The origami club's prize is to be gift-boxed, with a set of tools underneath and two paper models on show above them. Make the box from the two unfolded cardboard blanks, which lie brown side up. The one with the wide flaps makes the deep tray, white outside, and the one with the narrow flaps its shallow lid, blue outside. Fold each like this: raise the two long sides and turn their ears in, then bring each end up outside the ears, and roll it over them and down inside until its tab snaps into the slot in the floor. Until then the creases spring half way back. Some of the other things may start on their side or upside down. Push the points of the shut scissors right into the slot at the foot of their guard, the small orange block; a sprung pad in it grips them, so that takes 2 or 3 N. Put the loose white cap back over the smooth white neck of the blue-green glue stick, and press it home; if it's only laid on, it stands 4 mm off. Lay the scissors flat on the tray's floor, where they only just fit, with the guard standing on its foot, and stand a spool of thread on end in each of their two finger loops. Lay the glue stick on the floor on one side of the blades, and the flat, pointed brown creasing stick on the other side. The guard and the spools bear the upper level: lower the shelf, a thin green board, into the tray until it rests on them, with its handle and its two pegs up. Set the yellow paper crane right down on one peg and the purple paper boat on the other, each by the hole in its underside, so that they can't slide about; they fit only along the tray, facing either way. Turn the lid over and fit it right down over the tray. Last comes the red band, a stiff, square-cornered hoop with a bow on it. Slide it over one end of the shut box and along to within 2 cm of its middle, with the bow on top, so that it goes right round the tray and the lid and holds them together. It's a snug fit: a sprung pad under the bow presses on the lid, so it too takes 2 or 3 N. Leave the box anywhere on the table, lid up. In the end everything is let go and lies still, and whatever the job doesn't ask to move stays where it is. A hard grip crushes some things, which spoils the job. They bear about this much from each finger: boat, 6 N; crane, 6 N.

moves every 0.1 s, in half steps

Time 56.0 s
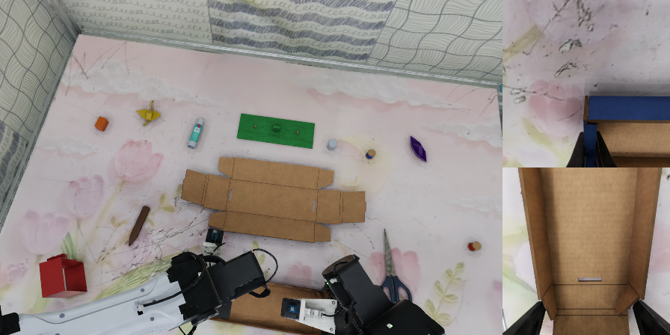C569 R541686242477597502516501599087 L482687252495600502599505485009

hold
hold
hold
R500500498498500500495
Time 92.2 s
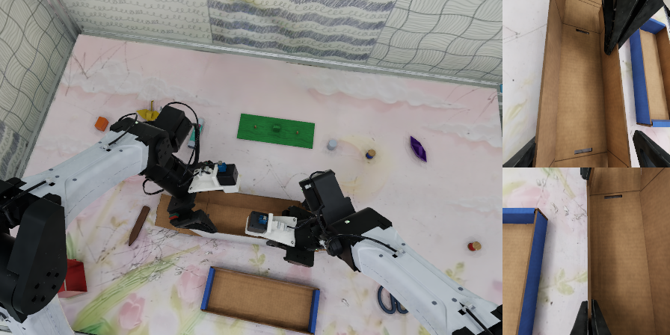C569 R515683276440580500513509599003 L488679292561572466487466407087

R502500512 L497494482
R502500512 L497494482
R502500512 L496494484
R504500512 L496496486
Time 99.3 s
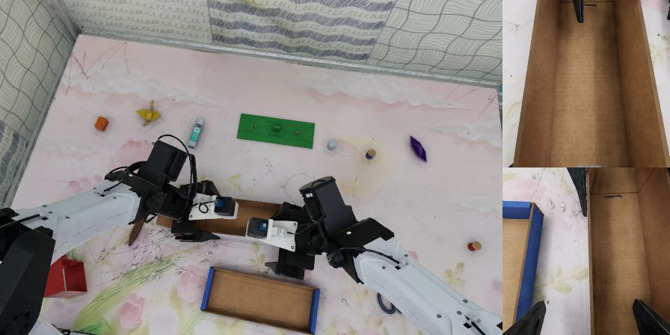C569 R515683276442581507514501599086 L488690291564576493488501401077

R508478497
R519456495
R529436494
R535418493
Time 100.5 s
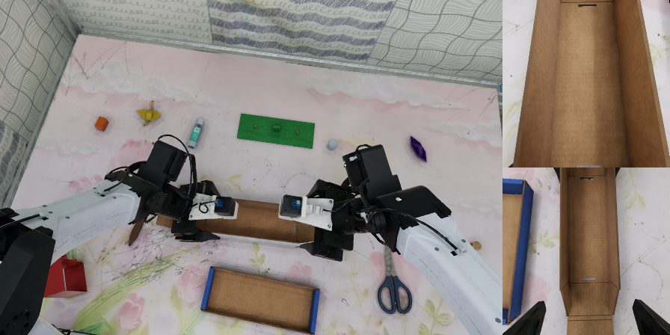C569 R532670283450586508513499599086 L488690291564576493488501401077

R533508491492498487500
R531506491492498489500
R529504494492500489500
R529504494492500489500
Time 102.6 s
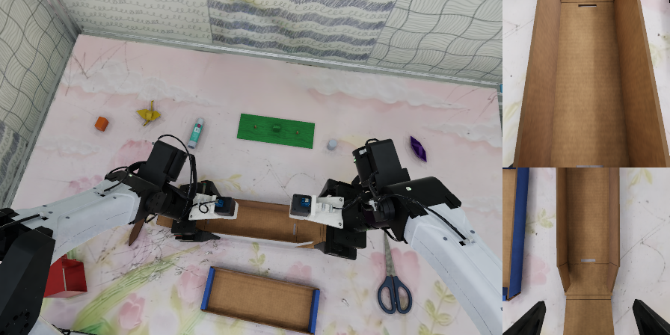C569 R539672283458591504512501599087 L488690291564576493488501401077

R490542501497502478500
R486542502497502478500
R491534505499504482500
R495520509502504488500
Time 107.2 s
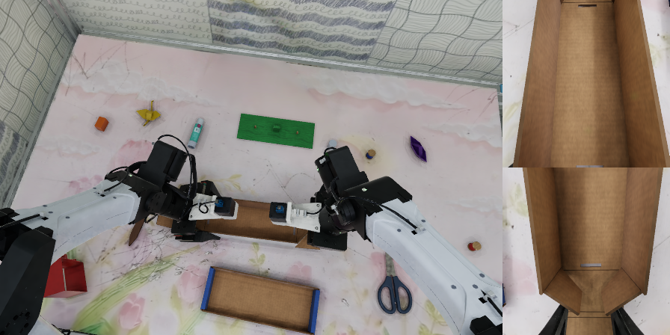C569 R537681283477597501514502599041 L488690291564576492488501401077

R544442499489548508500
R550462496479570511500
R547480491472584514500
R545490487470592517500
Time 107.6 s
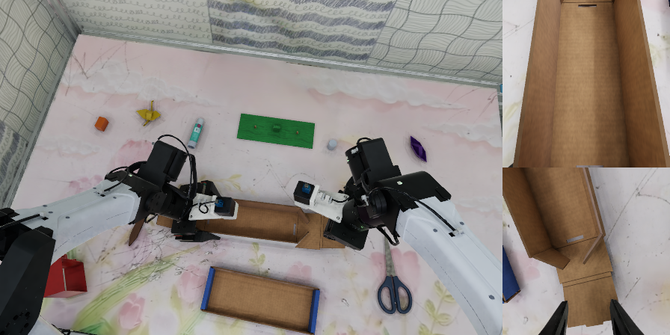C569 R546676284475597502545510589041 L488690291564576492488501401077

R544494485468596517500
R542494485468598517500
R541494490468600519500
R541494490470600519500
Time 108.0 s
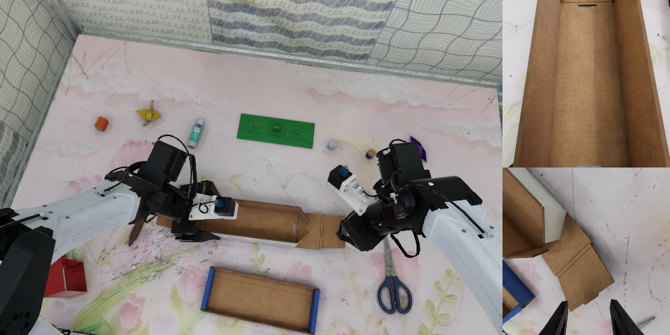C569 R554676282470595501580524555041 L488690291564576492488501401077

R543492489470600519500
R542494494472598518500
R540496496472596516500
R526514498478576513500
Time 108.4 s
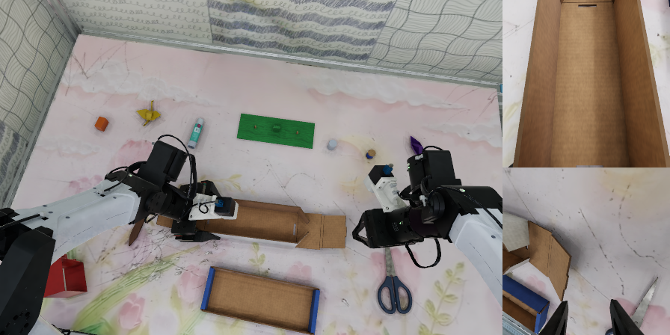C569 R562677280466594503594534508041 L488690291564576492488501401077

R514530500486554512500
R503540504493532509500
R500544510499518506500
R498538516503510506500
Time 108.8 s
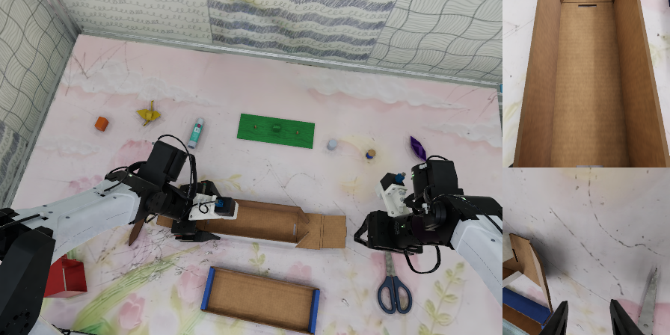C569 R563682279464593504593536491041 L488690291564576492488501401077

R498536514503506504500
R498526512503504504500
R498516510
R499512508
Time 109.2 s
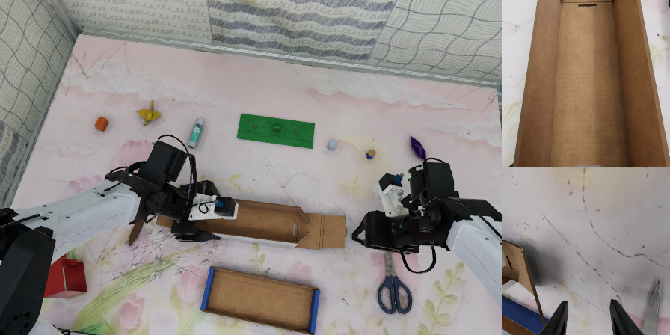C569 R563684280464593505593536490041 L488690291564576492488501401077

R499510504
R498510502
R498510502
R498510502
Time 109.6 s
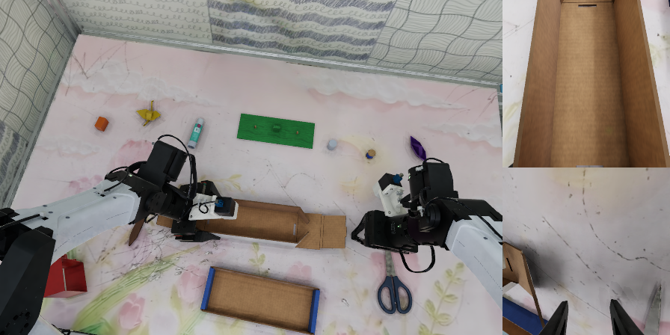C569 R563685280464593506592537490041 L488690291564576492488501401077

R500506502
hold
hold
hold
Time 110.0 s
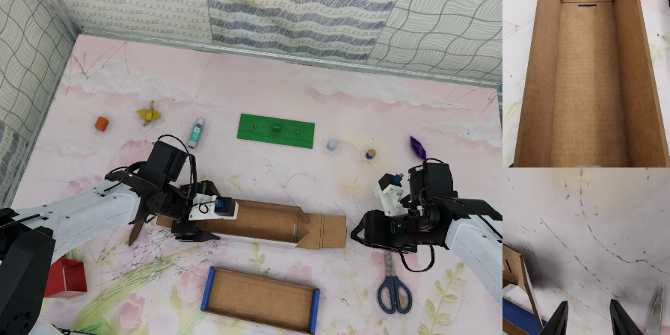C569 R563685280463593506592538489041 L488690291564576492488501401077

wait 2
R484500502498500502500
R470500503499500504500
R456498507501500506500
R449496508503500506500
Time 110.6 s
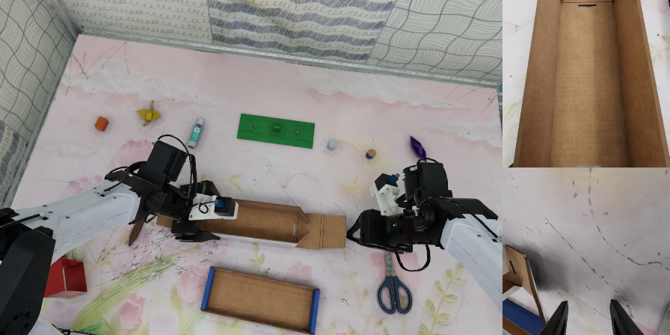C569 R560686281461592505591539488041 L488690291564576492488501401077

R447496508503500506500
R449496508501500506500
R451492507501502508500
R451488509501502510500
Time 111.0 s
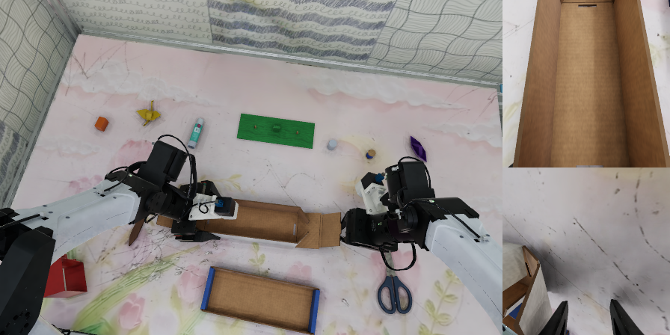C569 R553685281459591505590541488041 L488690291564576492488501401077

R451482511503500510500
R449478512503500510500
R449472514503500510500
R450466518506500511500
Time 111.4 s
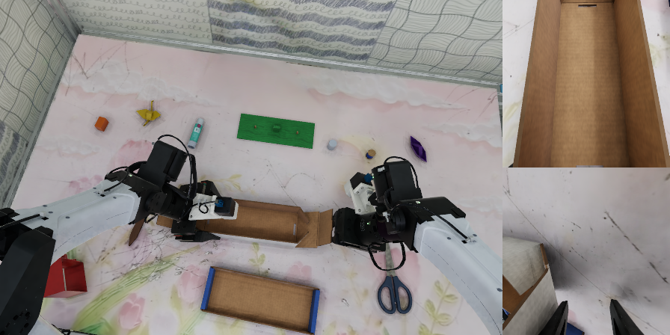C569 R546684281455589504589545487041 L488690291564576492488501401077

R452458519508500511500
R454456519507500509500
R452450519508500511500
R448442518508498513500
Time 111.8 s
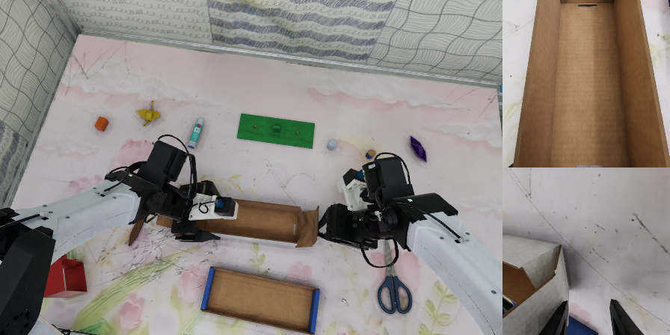C569 R542682282453588504587547486041 L488690291564576492488501401077

R446442516508498515500
R446440516511498517500
R448448514511498519500
R450454516511498519500
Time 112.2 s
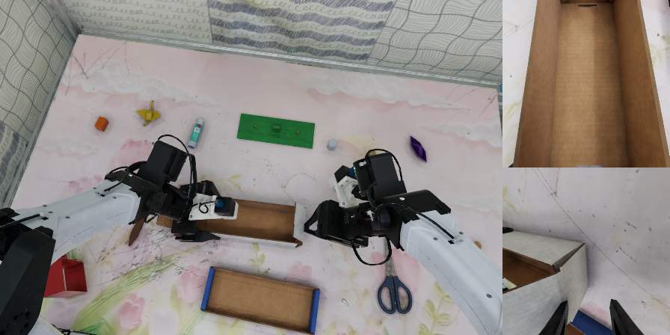C569 R537679282450586504585550485041 L488690291564576492488501401077

R452460517513498516500
R462464518512498514500
R466470517512498512500
R468474517512498510500
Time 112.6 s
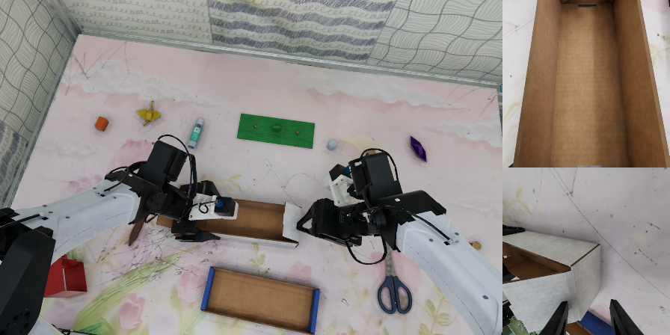C569 R533677283445583505582555485041 L488690291564576492488501401077

R466480515512496510500
R468486513512496510500
R470490513509496509500
R477494508507498507500
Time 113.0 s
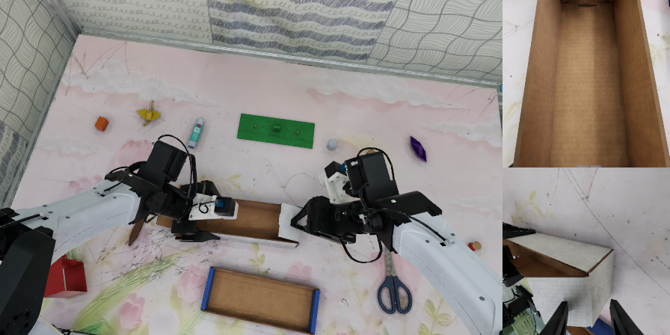C569 R530676285442581507580559487041 L488690291564576492488501401077

R483494505507498505500
R486496502505498503500
R488496502
R488496502
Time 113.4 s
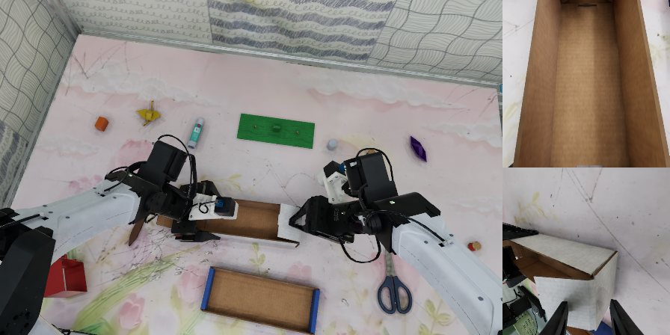C569 R529676285441580508579560487041 L488690291564576492488501401077

R488496502
R490496501
R496496501
hold
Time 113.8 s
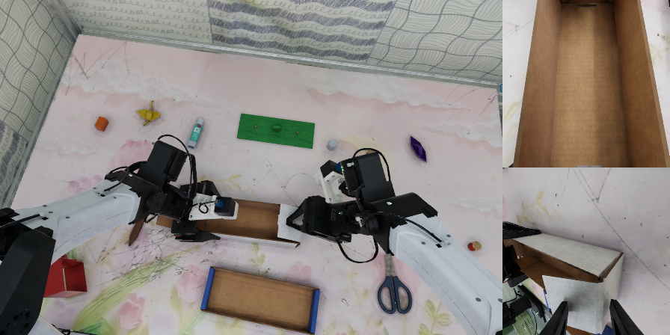C569 R528676285440580509579560488041 L488690291564576492488501401077

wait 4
R496510501500500488500
R492522501498500476500
R494522503498500476500
R501522508495502466500
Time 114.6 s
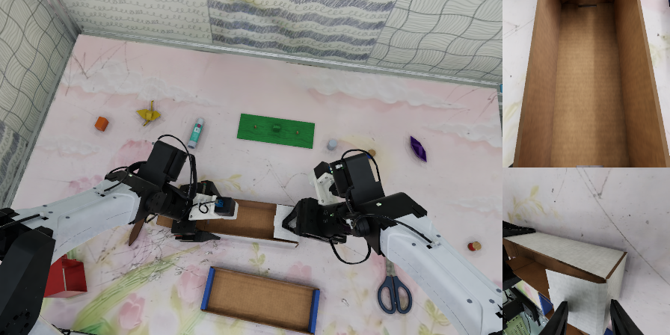C569 R526677284446584508583554490041 L488690291564576492488501401077

R503524508493504456500
R503528508492504447500
R503528506494504446500
R505526505495504456500
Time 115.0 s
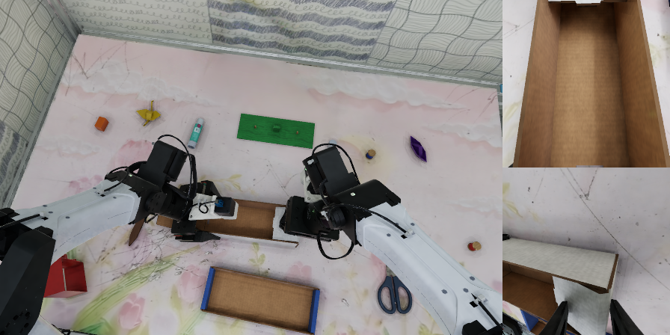C569 R525680285467594505593534489041 L488690291564576492488501401077

R507526503496504462500
R507526503497504464500
R507526503494504462500
R507520503495502468500
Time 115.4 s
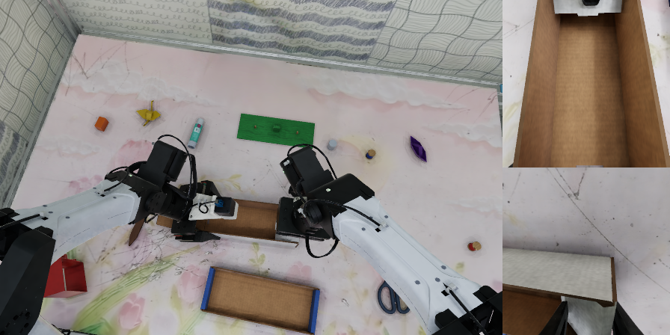C569 R525683285482598503598518488041 L488690291564576492488501401077

R507514503497502478500
R507508503500502486500
R507506503499502492500
R507506503499502492500
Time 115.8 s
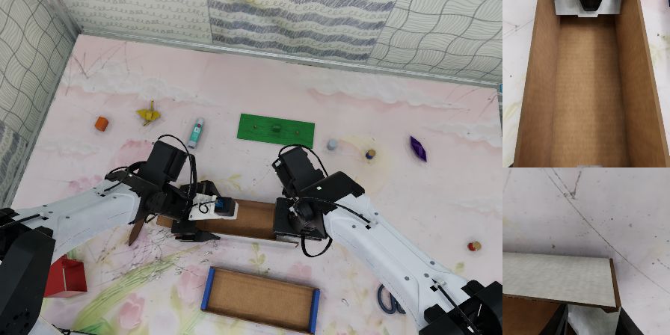C569 R525684285487599502598513488041 L488690291564576492488501401077

R505506503499502494500
R507506503499502494500
R504504501
R504502501
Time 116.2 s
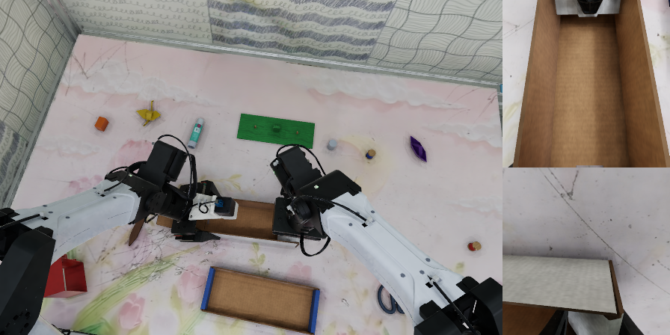C569 R525685285488599502599512488041 L488690291564576492488501401077

R504500501
R504500501
R504500501
R504500501
R504500501
hold
R510500499499500492494
R516502498498500484494
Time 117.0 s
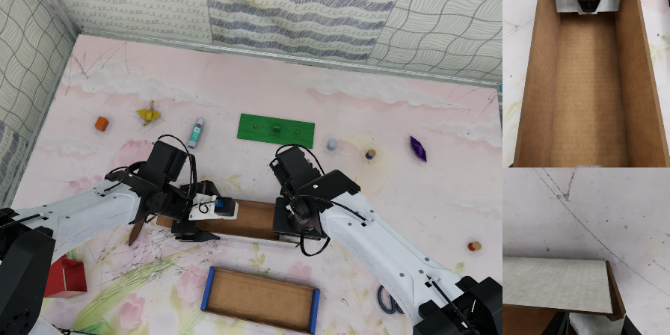C569 R526685285491600502599509487037 L488690291564576492488501401077

R514502498498500484488
R517502495497500480488
R521502493497500478488
R517500493497500480488
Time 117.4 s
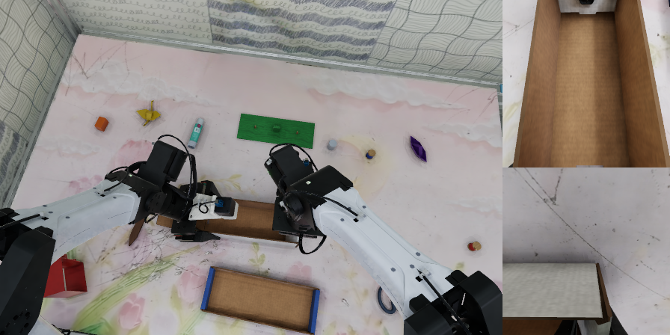C569 R528685285500600501599500488020 L488690291564576492488501401077

R514500496498500486488
R508500497499500492491
R503500495499500496493
R502498498500500498495
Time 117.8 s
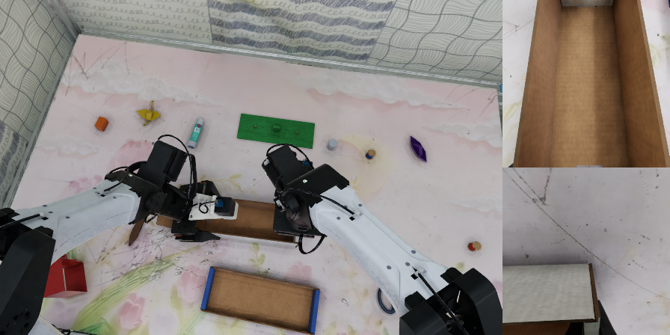C569 R529685285504600500599496488009 L488690291564576492488501401077

R502498498500500498495
R502500498500500498495
R502500498500500498504
hold
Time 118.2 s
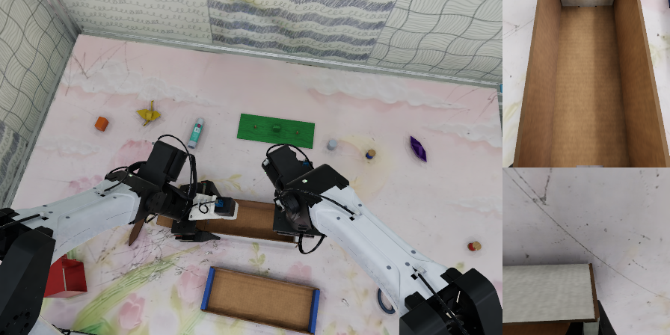C569 R529685285504600500599496488008 L488690291564576492488501401077

hold
hold
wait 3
L498502502500498502514
L498502502500498502511
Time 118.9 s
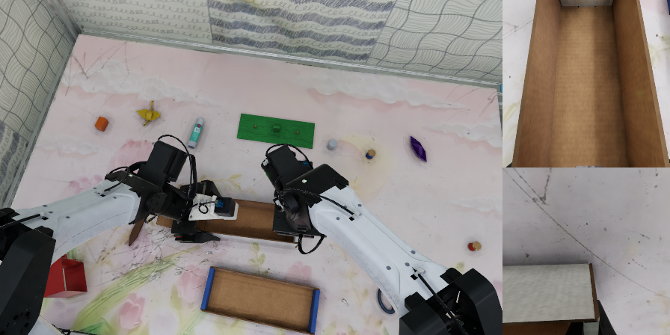C569 R529685285505600500599495487008 L488690291564576492487500401083

L497502505502498502507
L497502507
L495502509
L495502509
L481484511504498512500
L468466513505498517500
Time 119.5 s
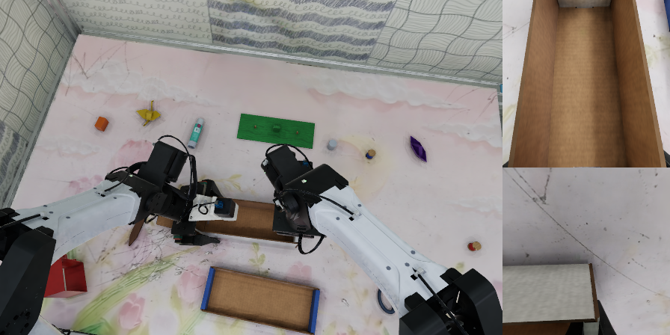C569 R529685285505600500599495487008 L488690290564576491486500401087

L454448515504498524500
L446430518506496525500
L445416523510496525500
R506500501 L450402530515498520500
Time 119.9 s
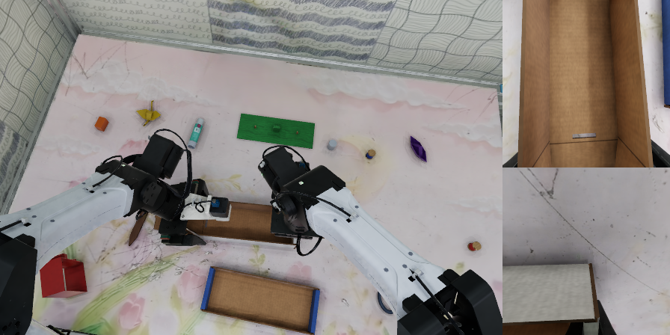C569 R528685285505600500599495490008 L480687289550586488487493401087

R504502501 L454396533517500518500
R504502501 L457394537519502515500
R504500501 L471412537519502507500
R504500501 L485430537520500499500
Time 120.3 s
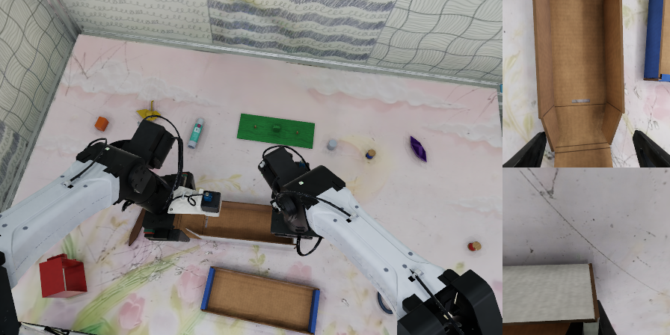C569 R528685285505600500599495490008 L474679289540590486487491401087

R504502501 L497444535521500495500
L506448540523500490500
L511446543525500488500
L511446545526500488500
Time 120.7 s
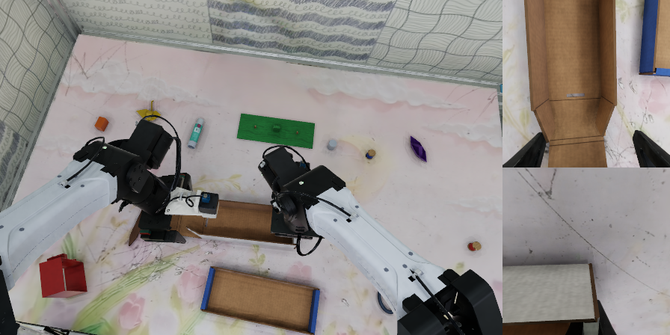C569 R528685285505600500599495489008 L472678289538591486487490401087

L513450543525498488500
L511464533519498491500
L509484521509500495500
L506498511
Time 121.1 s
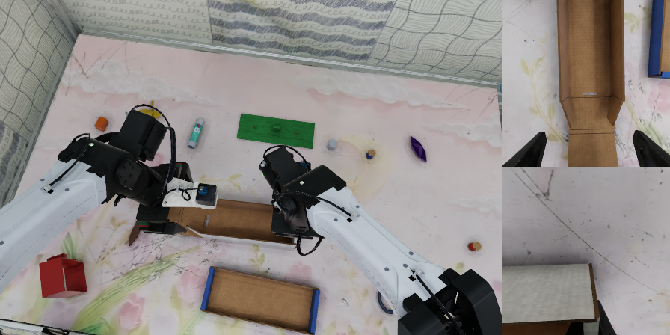C569 R528685285505600500599495488008 L473672293542591494487500401087

L505502505
L502504502
L502506500
L502506498
L502504498
L502504498
L502504498
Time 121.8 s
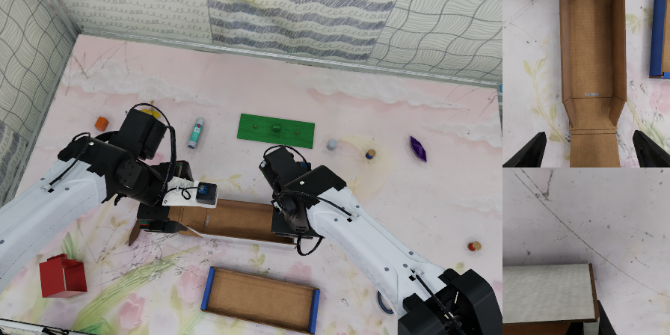C569 R529685285505600500599495488008 L473672293542591494487500401087

L502504498
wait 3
L501514494501498510500
L504530489503496522500
L500530490503496522500
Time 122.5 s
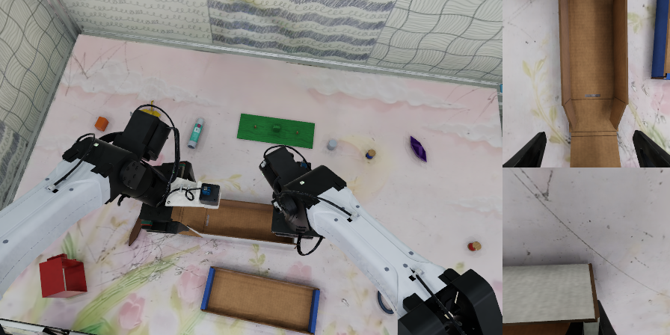C569 R529685285505600500599495488008 L475673293540592495486501401087

L498538488502494524500
L489542492499492522500
L489544494499492522500
L491536491499494518500
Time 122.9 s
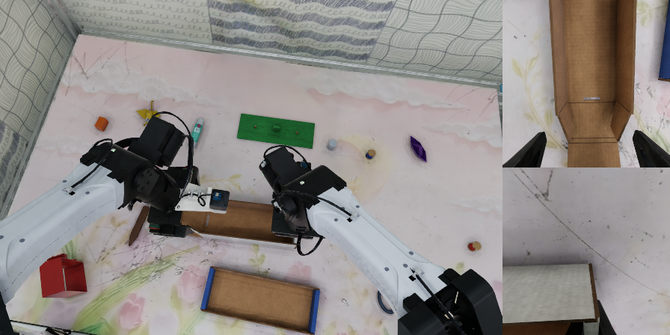C569 R529685285505600500599495488008 L476677293533594496487500401087

L491532491500496516500
L491530493500496514500
L491532493500496516500
L493534491498496516500
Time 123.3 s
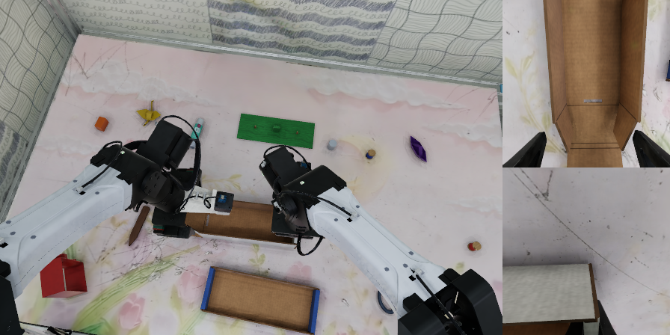C569 R529685285505600500599495488008 L476679293530595497487501401087

L493534491500496516500
L489526492500496514500
L487520492500496510500
L487516492499496508500
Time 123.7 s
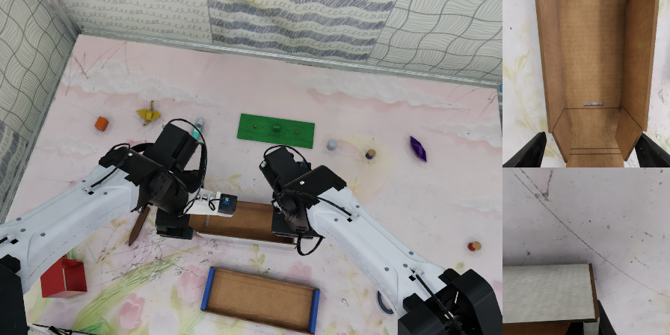C569 R529685285505600500599495488008 L476681293527596497487501401087

L488516490499496508500
L488514490497496509500
L486514490497496509500
L491510491499498506500
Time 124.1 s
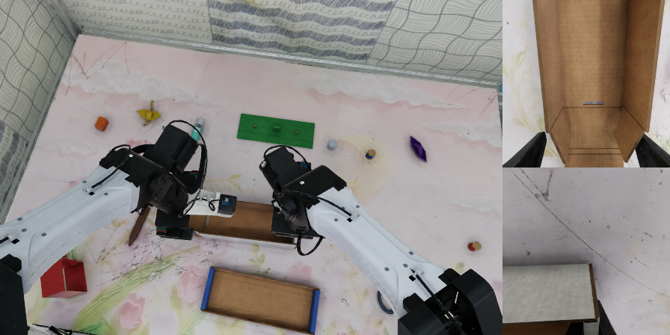C569 R529685285505600500599495488009 L475682293525597498488501401087

L493508493
L497504496
hold
L500498502500500500495
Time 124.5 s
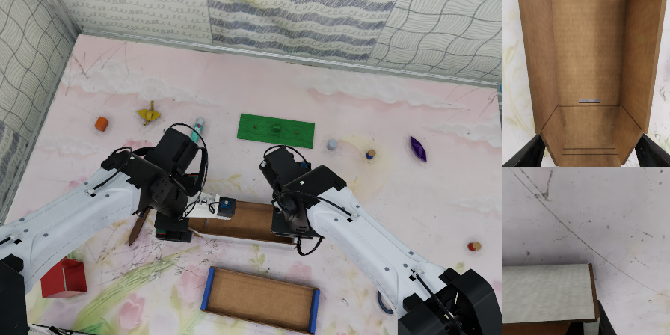C569 R529685285505600500599495488009 L475683292523597497489500401086

L500498500500500500495
L502498500500500500494
L502498502500500500494
L502498502500500500494
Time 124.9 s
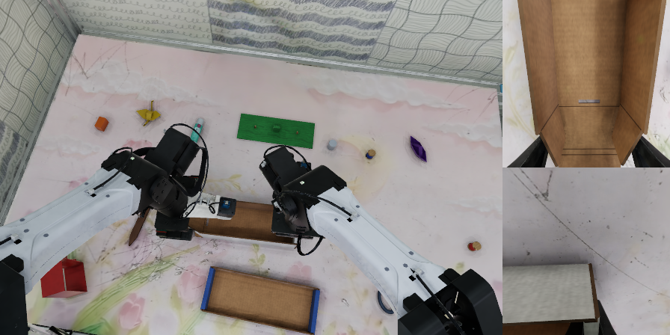C569 R529685285505600500599495488009 L475683292523597497489500401078

L500498502500500500494
L501498504500500500494
L501498504500500500494
L500498502500500500494
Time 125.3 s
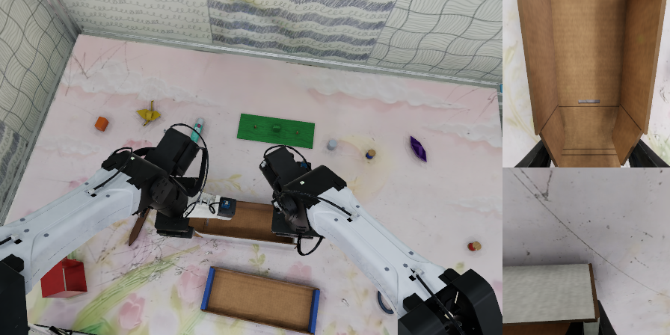C569 R529685285505600500599495488009 L475683292523597497489500401069

L501498504502500500494
L501498504502500500494
L501498504502500500494
L503498504502500500494
